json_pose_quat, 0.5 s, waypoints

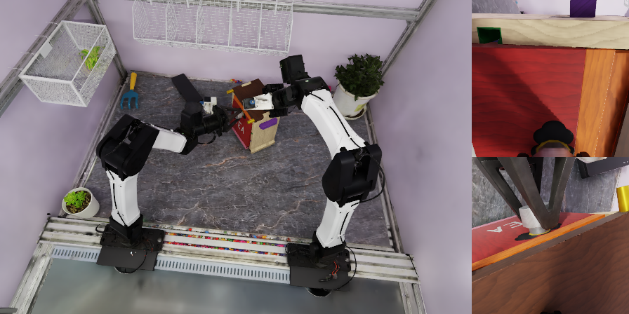R 435 -76 223, 38 51 -77, 79 24 56, 0. L 439 4 158, 56 -82 -12, 7 -10 99, 28. Camera -160 -30 888, 50 3 -87, 10 -100 2
{"right": {"position": [0.435, -0.076, 0.223], "rotation": [0.021, 0.513, 0.788, 0.339], "gripper": 0.000}, "left": {"position": [0.439, 0.004, 0.158], "rotation": [0.634, 0.715, 0.222, 0.194], "gripper": 0.028}}

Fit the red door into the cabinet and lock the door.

{"left": {"position": [0.437, 0.002, 0.164], "rotation": [0.673, 0.679, 0.209, 0.206], "gripper": 0.000}}
